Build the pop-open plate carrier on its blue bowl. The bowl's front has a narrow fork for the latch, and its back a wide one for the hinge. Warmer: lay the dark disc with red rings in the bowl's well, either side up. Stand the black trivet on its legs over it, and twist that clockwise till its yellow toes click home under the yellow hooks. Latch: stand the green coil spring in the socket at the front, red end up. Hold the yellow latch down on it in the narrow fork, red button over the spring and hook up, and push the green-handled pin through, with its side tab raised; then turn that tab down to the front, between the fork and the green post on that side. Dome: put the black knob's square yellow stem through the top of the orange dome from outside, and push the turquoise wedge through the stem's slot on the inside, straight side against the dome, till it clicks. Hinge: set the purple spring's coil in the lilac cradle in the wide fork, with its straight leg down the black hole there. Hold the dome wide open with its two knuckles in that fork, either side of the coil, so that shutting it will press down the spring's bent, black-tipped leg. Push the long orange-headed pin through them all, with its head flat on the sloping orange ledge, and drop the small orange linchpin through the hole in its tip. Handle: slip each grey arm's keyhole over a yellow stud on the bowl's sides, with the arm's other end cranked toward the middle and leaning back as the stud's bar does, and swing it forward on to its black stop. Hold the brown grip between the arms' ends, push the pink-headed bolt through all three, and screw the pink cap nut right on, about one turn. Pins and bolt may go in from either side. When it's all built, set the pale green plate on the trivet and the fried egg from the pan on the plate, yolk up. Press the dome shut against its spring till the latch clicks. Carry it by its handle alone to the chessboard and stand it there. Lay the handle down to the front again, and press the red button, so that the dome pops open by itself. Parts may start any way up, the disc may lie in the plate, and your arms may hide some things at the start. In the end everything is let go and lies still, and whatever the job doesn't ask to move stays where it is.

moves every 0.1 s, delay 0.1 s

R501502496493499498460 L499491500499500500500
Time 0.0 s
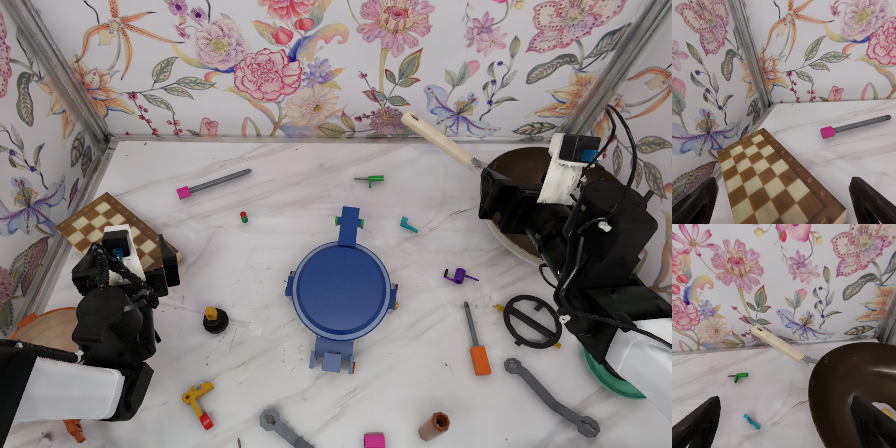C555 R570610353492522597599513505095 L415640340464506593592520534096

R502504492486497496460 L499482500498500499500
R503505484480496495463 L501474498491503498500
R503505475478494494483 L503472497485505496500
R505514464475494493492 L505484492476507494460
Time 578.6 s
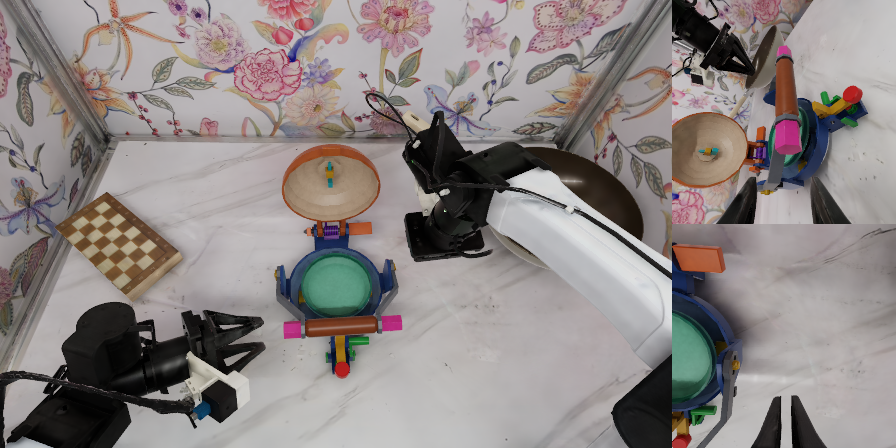C555 R544639338500597523599497511009 L477639299586527543503582443039

R523479517508499505513
R528479520508500505508
R523479519508500505500
R521480520508499505511
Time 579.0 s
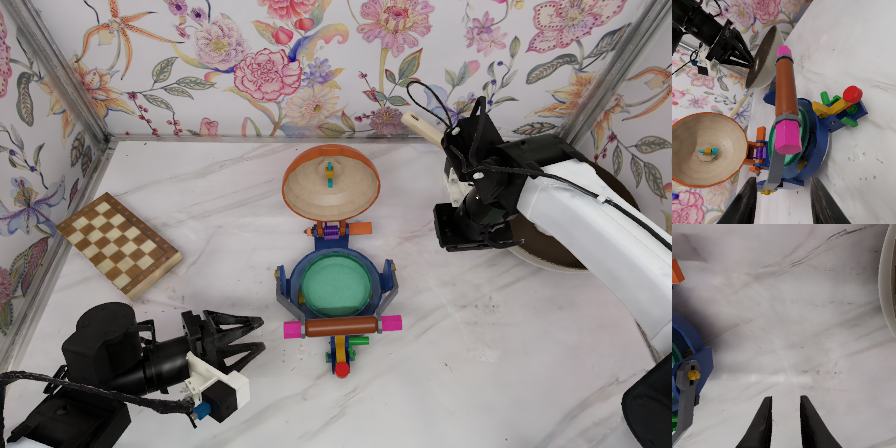C555 R556639341501598522600497507022 L477639299586527543503582443039

R521481522508499505511
R526482527509500505506
R521483526509500504500
R521486527508500503511
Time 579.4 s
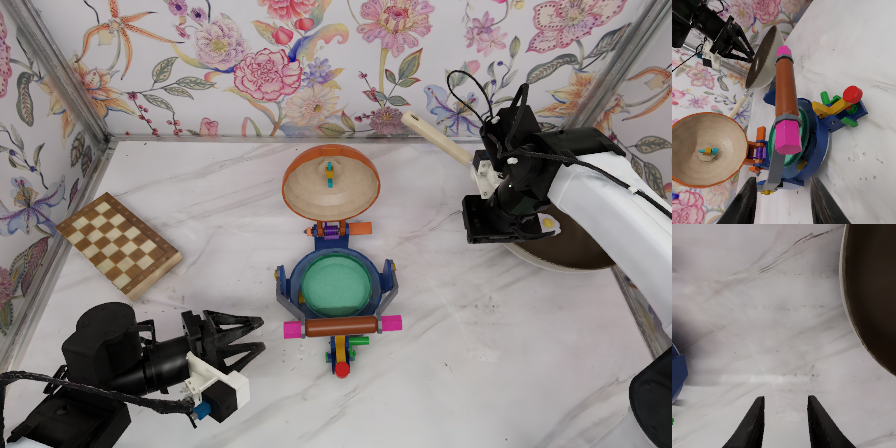C555 R566639344501598521600498504032 L477639299586527543503582443039

R521487529508499503511
R527487533508500503506
R522486528508500503500
R522487527508500502511
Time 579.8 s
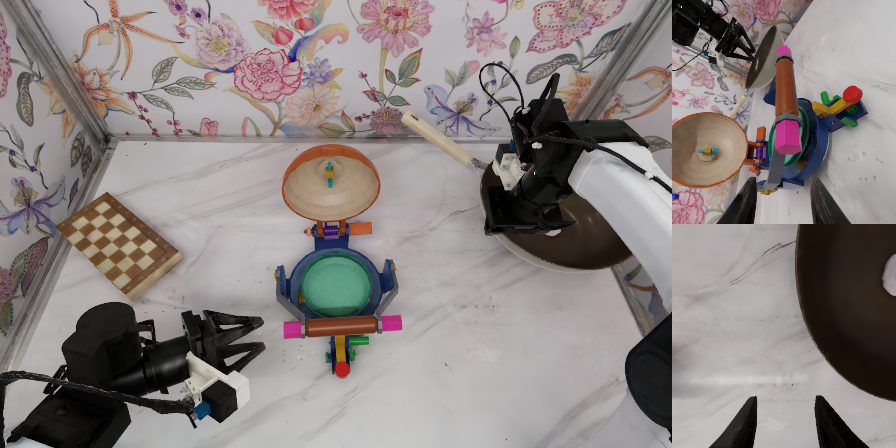C555 R575640349501598520600498501043 L477639299586527543503582443039

R522488528508499502511
R528489532508500502506
R523489528509500502500
R524490528508501502511
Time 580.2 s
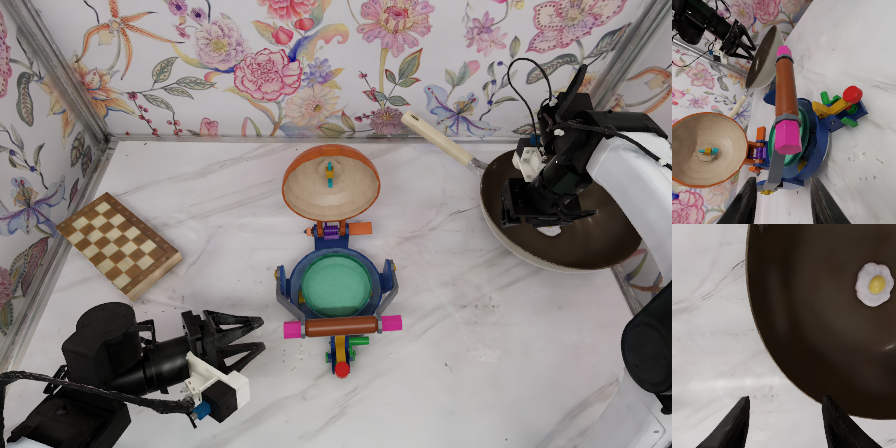C555 R584642354502598519600499498053 L477639299586527543503582443039

R524490529508500502511
R529491535509501502506
R523492529508500501500
R523494527508501501511
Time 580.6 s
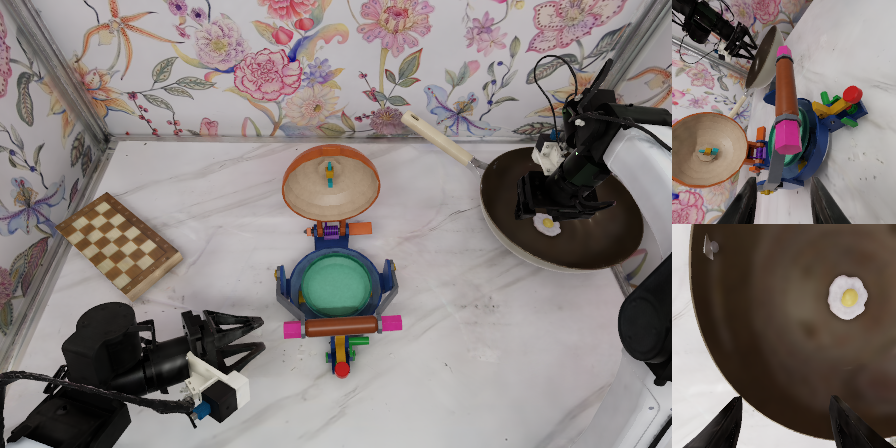C555 R596645360502598518600499494064 L477639299586527543503582443039

R523495529508500501511
R529497533508501501506
R523495529508501500500
R524499526507501500511
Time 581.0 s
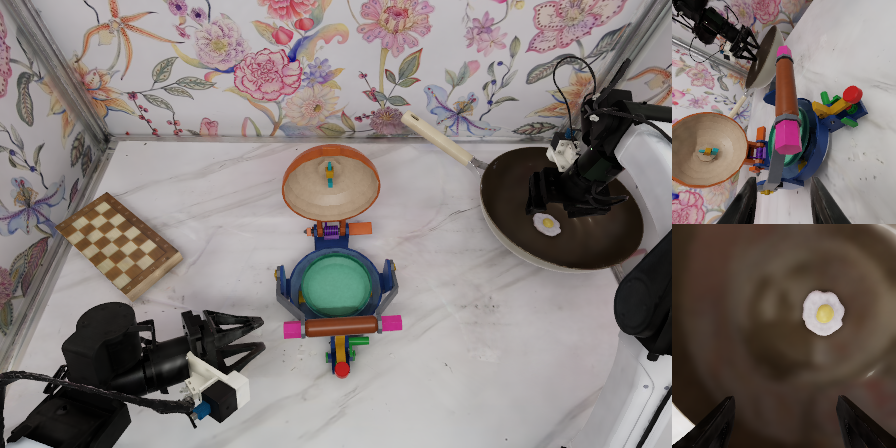C555 R605649365502599517600499490074 L477639299586527543503582443039

R521501526507501500511
R523503529508501500506
R517500525508501500500
R513501521508501500500
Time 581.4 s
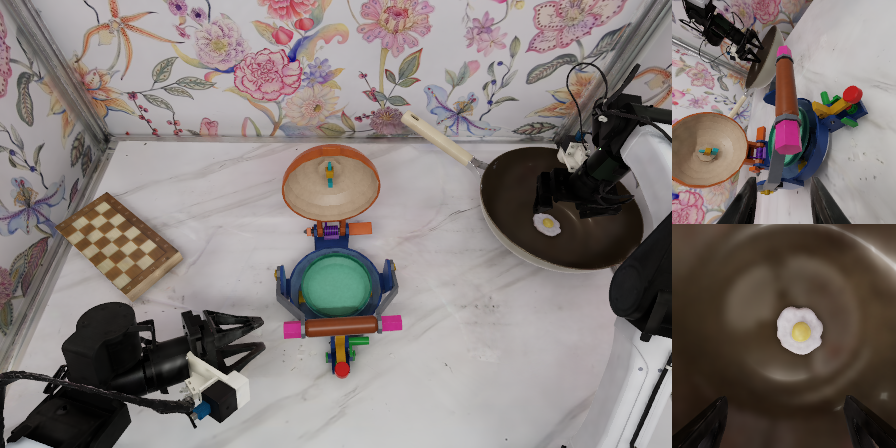C555 R611654368503599515599499488085 L477639299586527543503582443039

R509498521508501499500
R507497523509501499500
R508498524510501499500
R508496523510502499500
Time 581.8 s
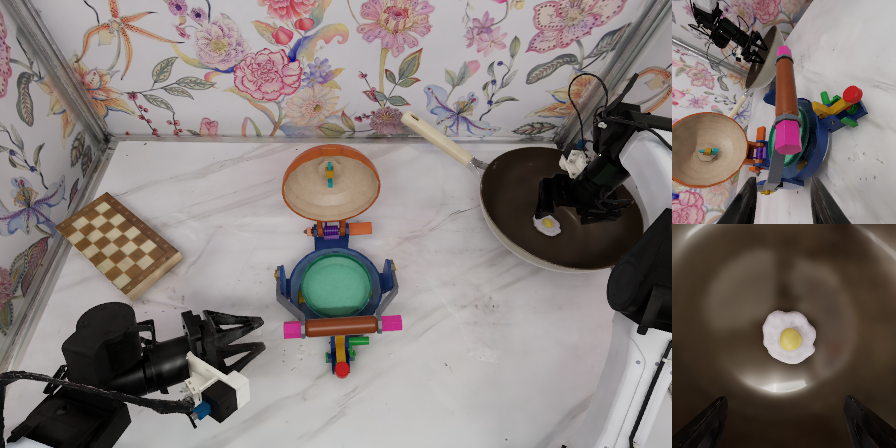C555 R614659369502599513599500486085 L477639299586527543503582443039

R507494523511502499500
R505494522510501499500
R504495521510501499500
R503497520509500499500
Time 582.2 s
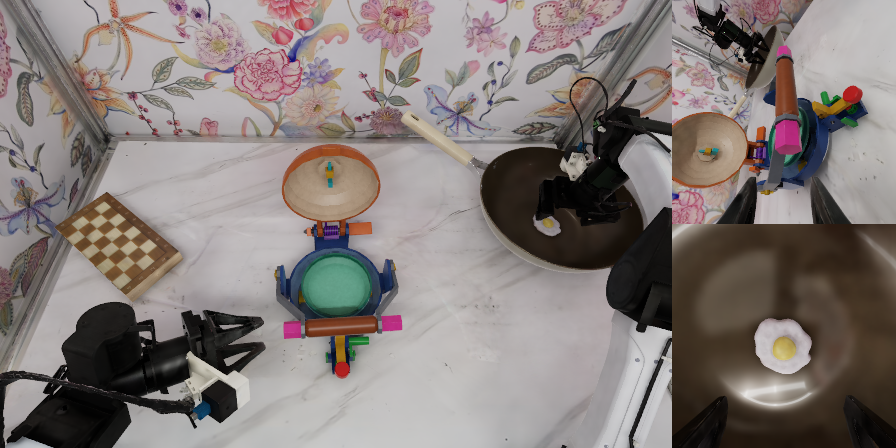C555 R616661370502599514599500485085 L477639299586527543503582443039

R503498519509500499500
R502497517509500499500
R502495516508501499500
R502491517509501499500
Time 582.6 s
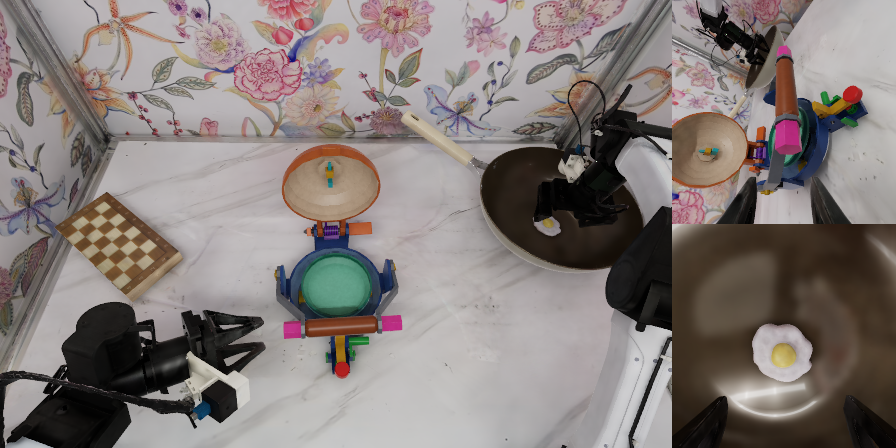C555 R616664370502599513599500485085 L477639299586527543503582443039

R502488518509500499500
R502488518509500499500
R502488518509500499500
R502488516509500499500
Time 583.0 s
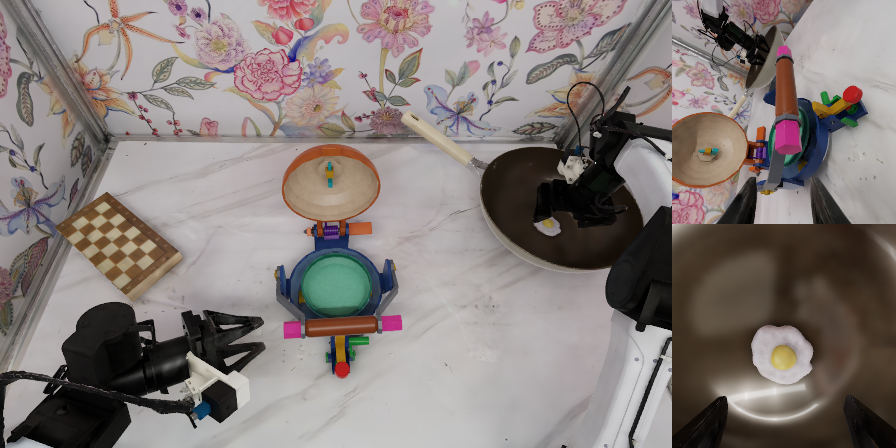C555 R616664371503599515599499485085 L477639299586527543503582443039

R501489513507500499500
R500490509505500500500
R500491505503501500500
R499492503
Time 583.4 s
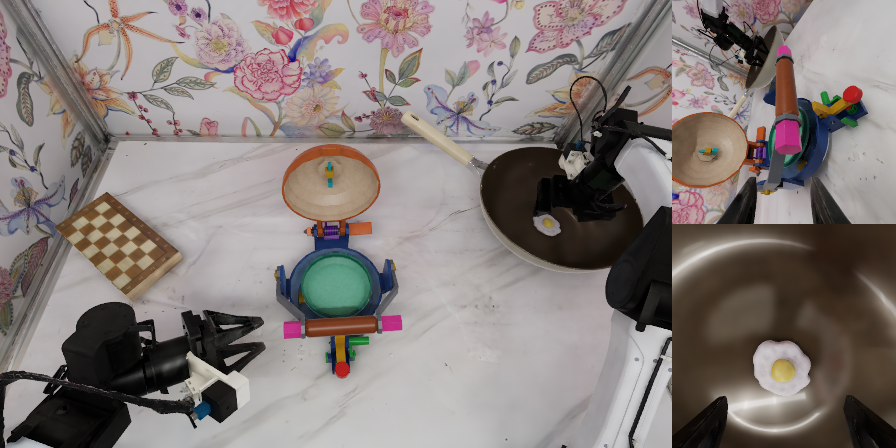C555 R617662374503598520599500485085 L477639299586527543503582443039

R499495501
R499497499
R499497499
R499498499
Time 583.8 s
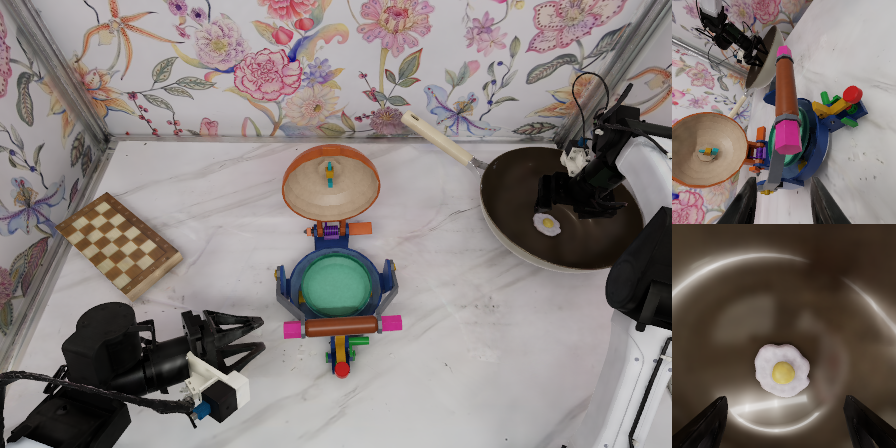C555 R617662375503598521599500484085 L477639299586527543503582443039

R499498499
R499498499
R500498499
R500498499
R500498499
R500498499
R500498499
hold
R499505506502499499500
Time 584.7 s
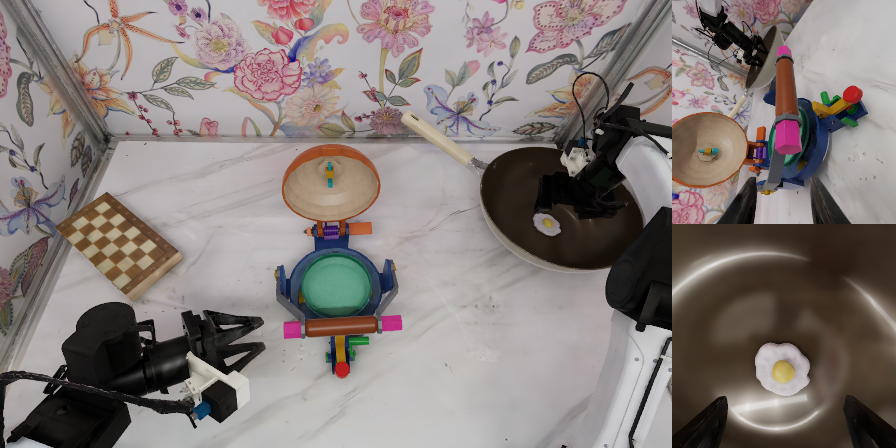C555 R617662375503598521599500484085 L477639299586527543503582443039

R498511513503498499500
R499517514503498499494
R500523514503498499494
R499524510
R498530505
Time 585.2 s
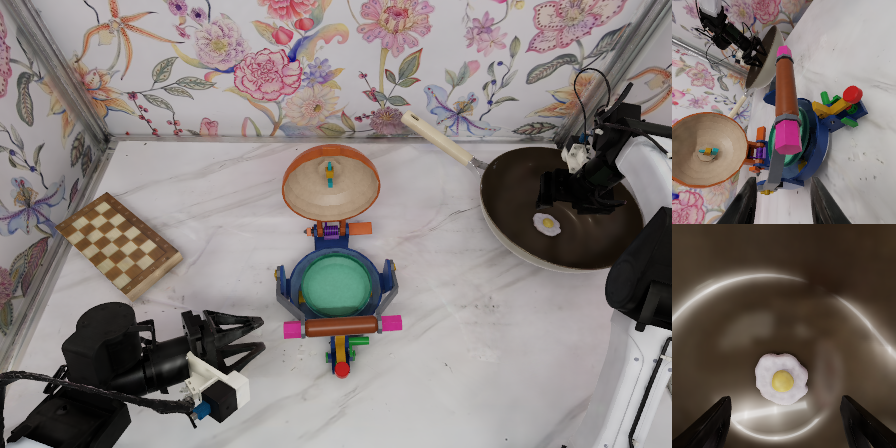C555 R617661378505597525599499484080 L477639299586527543503582443039

R496534499497499501500
R496533498496499501500
R496530498496499501500
R496528498496499501500
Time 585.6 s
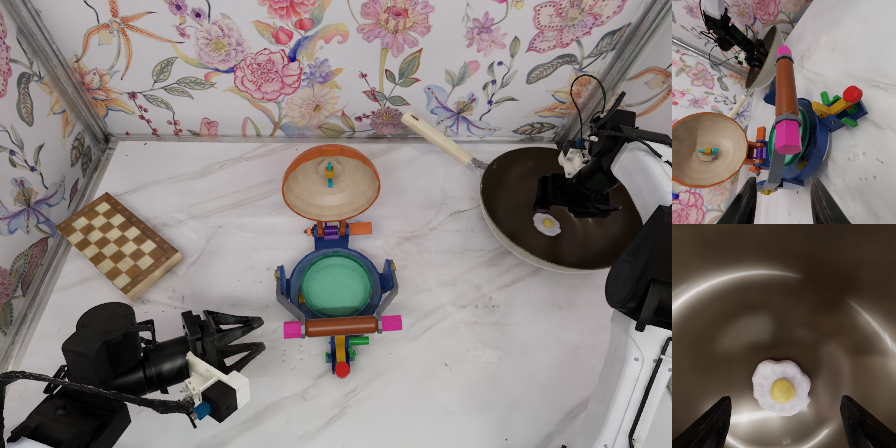C555 R617664378505597525599499484080 L477639299586527543503582443039

R495530497495499501500
R495531495495499502500
R495532495495499502500
R496532494494499502500
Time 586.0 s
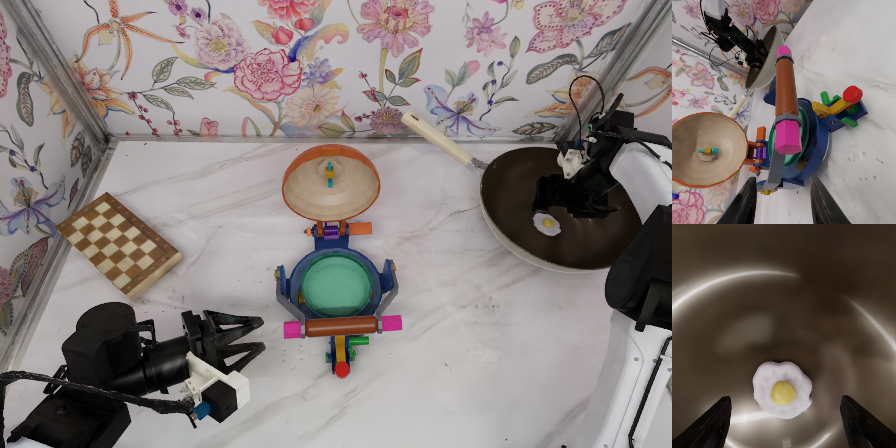C555 R617666377504597525599499485080 L477639299586527543503582443039

R496529494494499502500
R496527496495499501500
R496527496495499501500
R496527496495499501500
R496527496495499501500
R496527496495499501500
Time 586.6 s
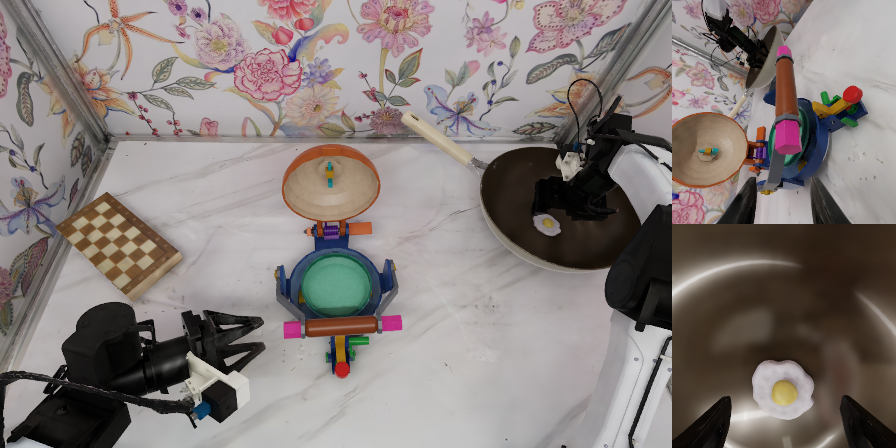C555 R617666377504597524599499485080 L477639299586527543503582443039

R497524496495499501500
R498516497497499501500
R500505499
hold
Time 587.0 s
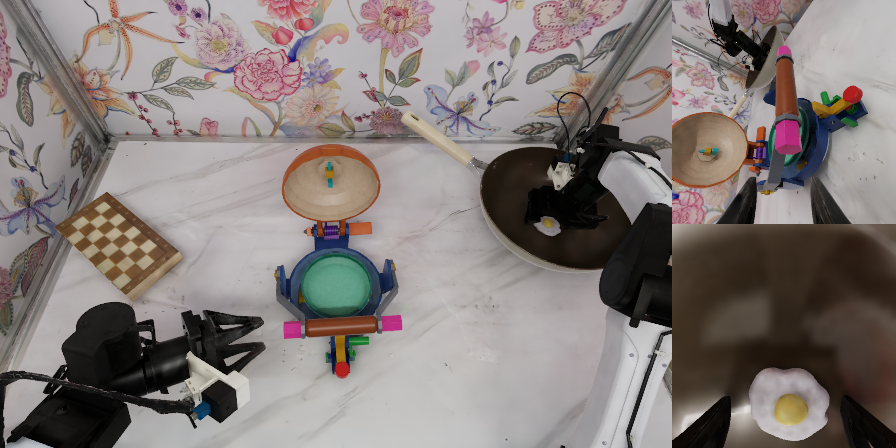C555 R616673376503598520599500485080 L477639299586527543503582443039

hold
R503500500500500500495
R505500499500500500495
R505500499500501500492
R504500499500500499492
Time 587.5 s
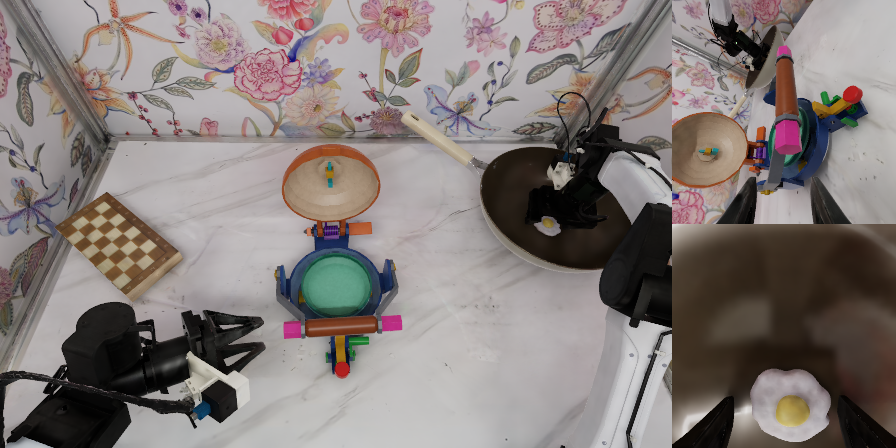C555 R615673376502598520599501485074 L477639299586527543503582443039

R503500498500500499492
R503500498499500500492
R503500497499500500492
R502500497499500500492
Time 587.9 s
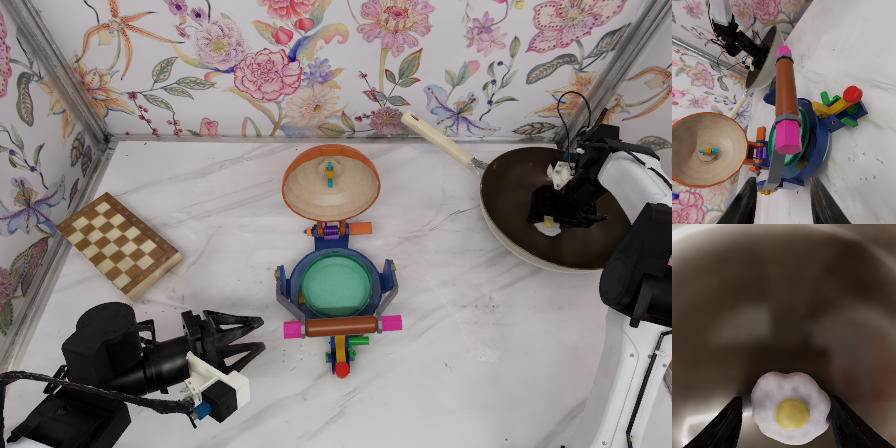C555 R615673377502598521599501486061 L477639299586527543503582443039

R503500497499500500492
R502500497499501500492
R502500497499501500492
R502500497499501500492
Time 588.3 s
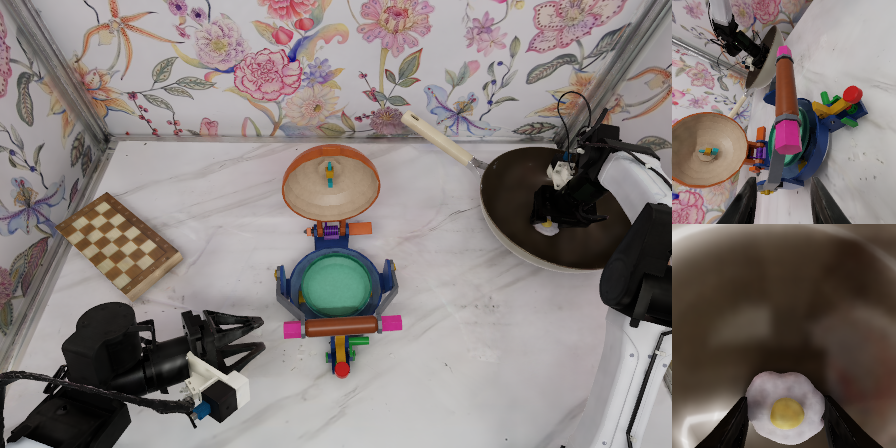C555 R616673377502598521599501486054 L477639299586527543503582443039

R501500497499501500495
R501500497499501500506
R501500497
R501500497
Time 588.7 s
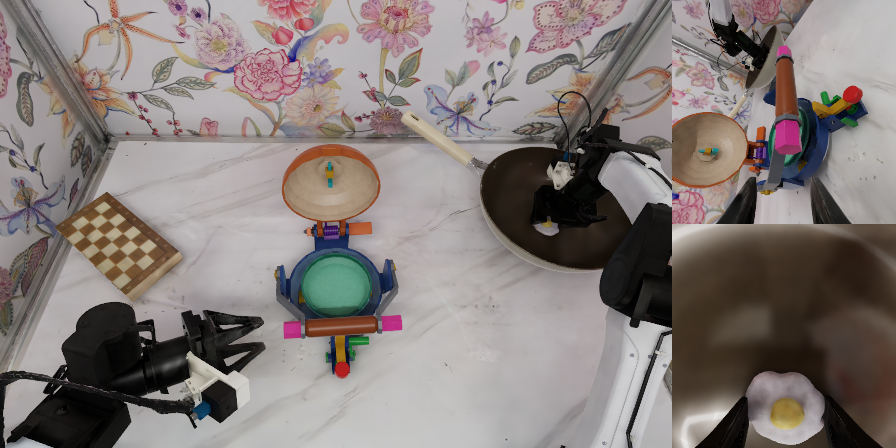C555 R616673376502598521599501486054 L477639299586527543503582443039

R501500497
R501500498
R501500498
R502500499
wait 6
R498500500
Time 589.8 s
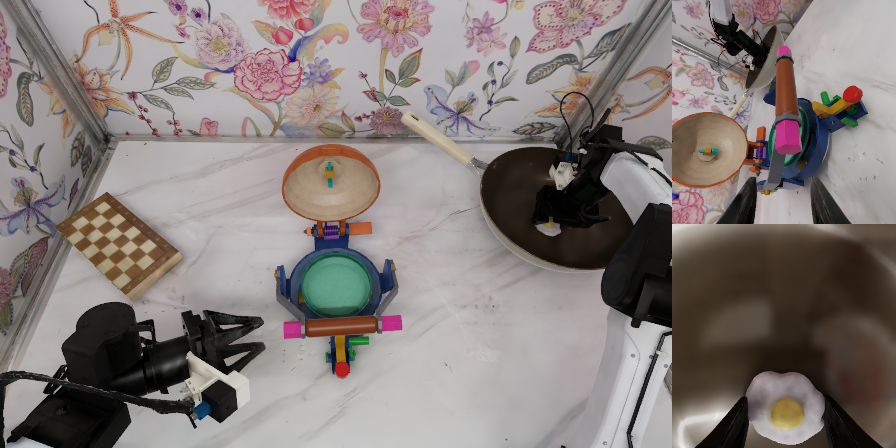C555 R616673376502598521599501485054 L477639299586527543503582443039

R497498497498499500500
R496497494497499501500
R495493490495499501500
R494488488494499502500
R494481488495499502500
R494474493497499502500
R499466509504499500500
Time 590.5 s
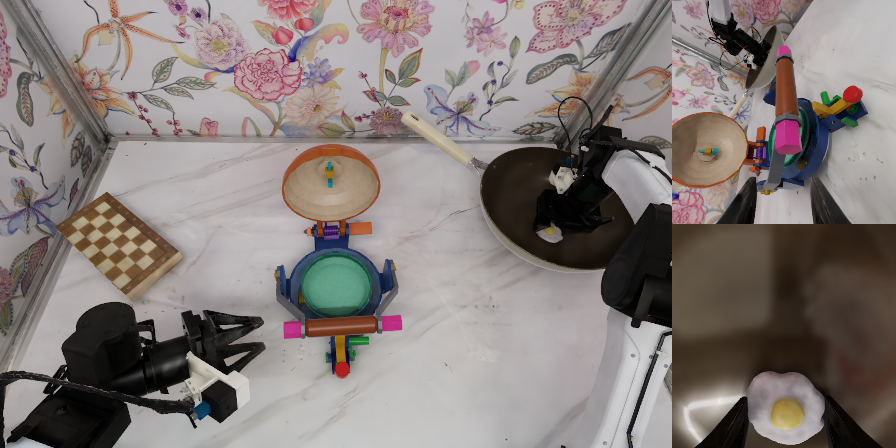C555 R615672370501599511599501485054 L477639299586527543503582443039

R503459523511499498500
R503468523511499498500
R500480516508499499500
R498487511506499500500
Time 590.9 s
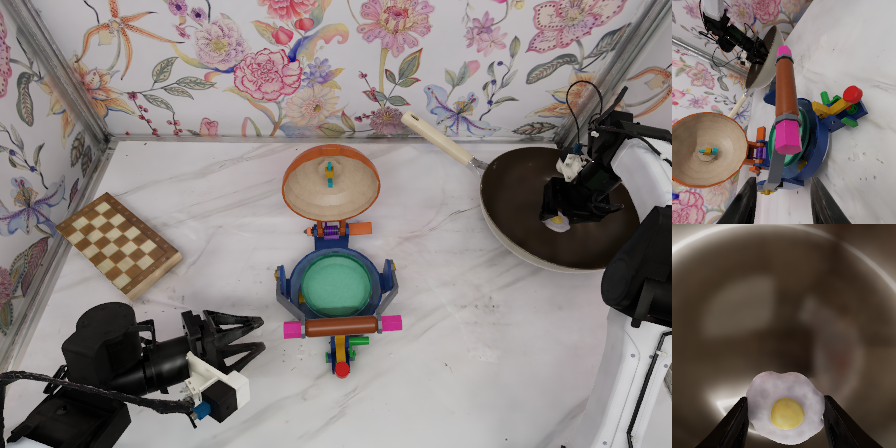C555 R616665373502599516599500485054 L477639299586527543503582443039

R498488510505499500500
R498488511506499500500
R498488511506499500500
R499488511506499500500
R499488511506499499500
R499490509505499499500
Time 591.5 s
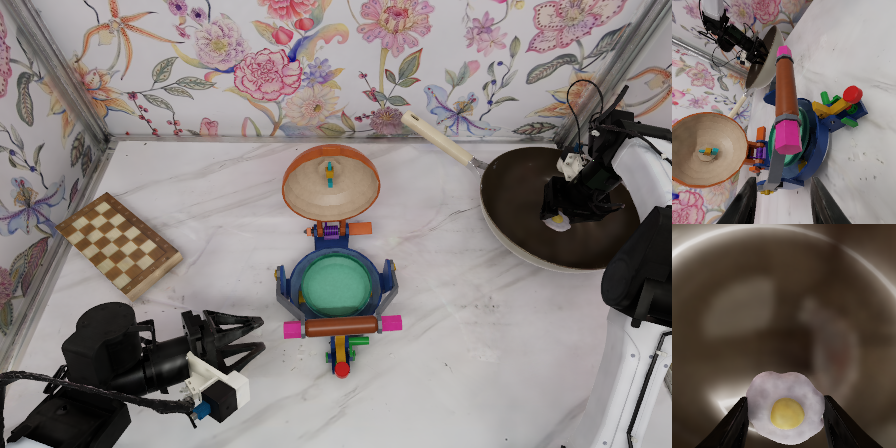C555 R617664374503599516599500485054 L477639299586527543503582443039

R498492506503499500500
R499493503
R499494502
R498498499
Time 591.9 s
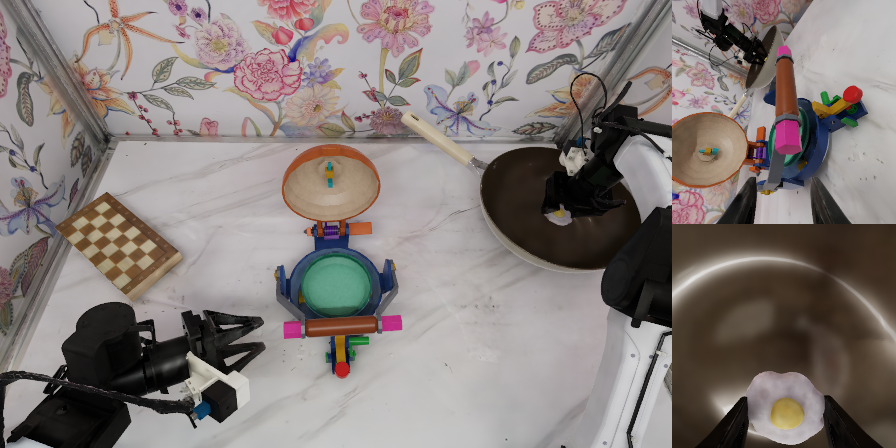C555 R617662376503598520599500485054 L477639299586527543503582443039

R499499498
R499499498
R499499498
R499499498
hold
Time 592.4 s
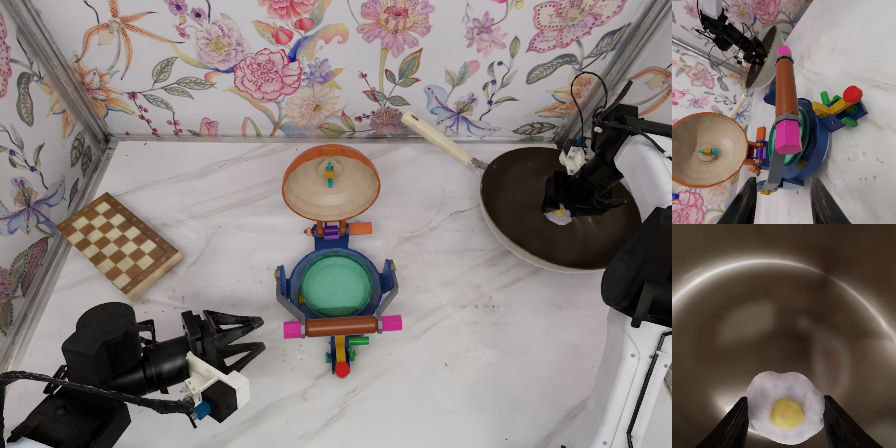C555 R617662376503598520599500485054 L477639299586527543503582443039

hold
hold
hold
hold
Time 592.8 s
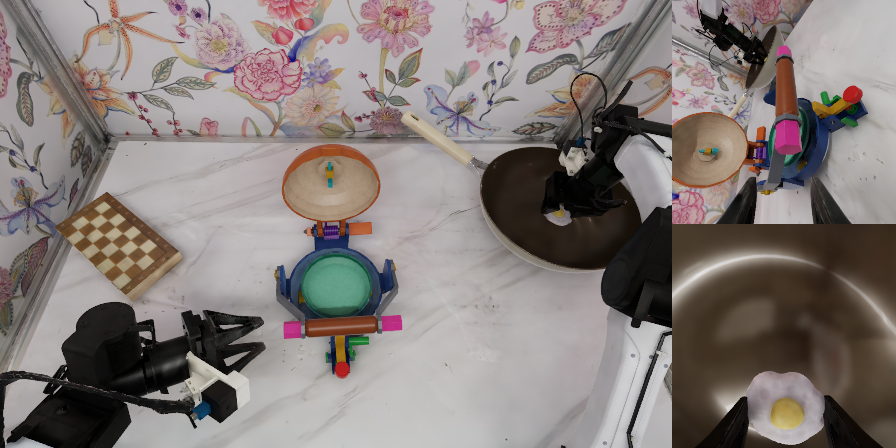C555 R617662375503598519599500485054 L477639299586527543503582443039

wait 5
R497493500503499499500
R493486499505499499500
R486476494506496499500
R480469493507493499500
R467468488506490499500
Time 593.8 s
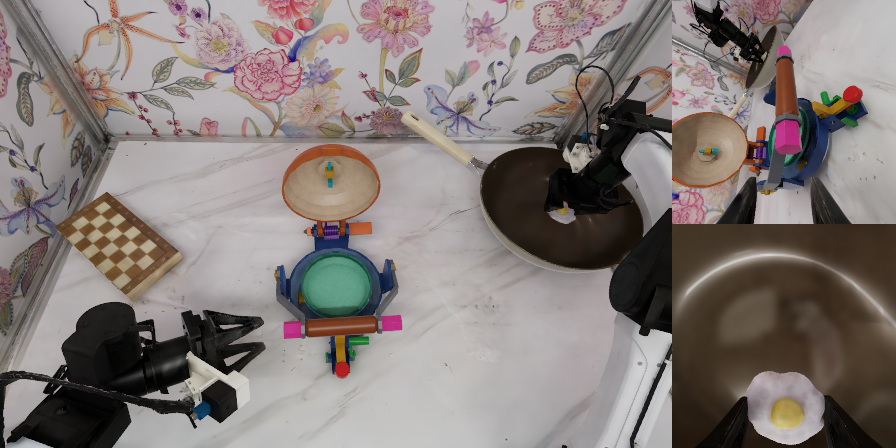C555 R614654373503597524599500487054 L477639299586527543503582443039

R457470483505489500500
R454478482503489500500
R457485484502490500500
R463492486501492500500
